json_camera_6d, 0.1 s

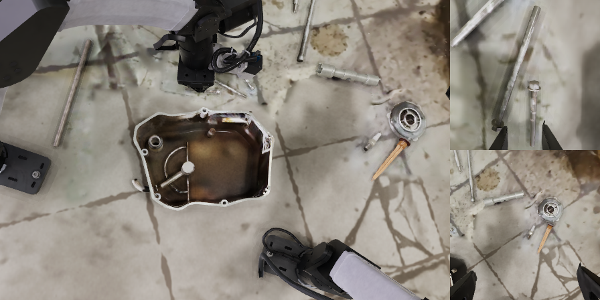R 349 -61 477, -2 -26 97, 93 35 11, 92. L -49 -137 709, 0 32 95, -4 95 -32, 28. Camera 698, 18 -17 -97
{"right": {"position": [0.349, -0.061, 0.477], "rotation": [0.366, -0.901, -0.233, 0.930, 0.350, 0.111], "gripper": 0.092}, "left": {"position": [-0.049, -0.137, 0.709], "rotation": [0.999, 0.040, -0.016, -0.044, 0.947, -0.319], "gripper": 0.028}}

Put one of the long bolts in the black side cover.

{"right": {"position": [0.349, -0.061, 0.477], "rotation": [0.366, -0.901, -0.234, 0.931, 0.349, 0.111], "gripper": 0.092}, "left": {"position": [-0.056, -0.130, 0.722], "rotation": [0.999, 0.040, 0.019, -0.032, 0.950, -0.311], "gripper": 0.028}}
